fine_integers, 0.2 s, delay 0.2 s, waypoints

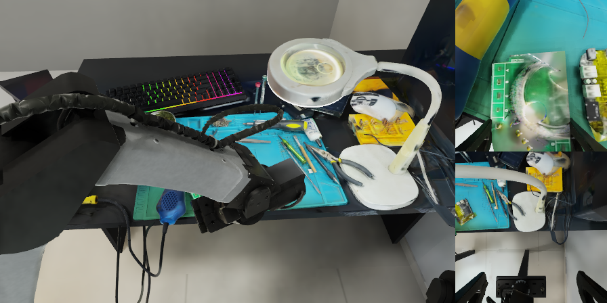R 185 -352 316, 48 -1 -88, 0 -100 1, 93. L 245 19 15, 51 23 -83, 40 -92 -2, 77. Camera -84 10 551, 67 -2 -74, -4 -100 0
18492,-35159,31627,30378,106,7698,9320,24549,1901,1457,-28228,-5754,-8640,7689

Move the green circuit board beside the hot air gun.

18829,-34699,30951,30016,1802,8314,8675,24583,1946,1420,-28173,-5755,-8619,9320
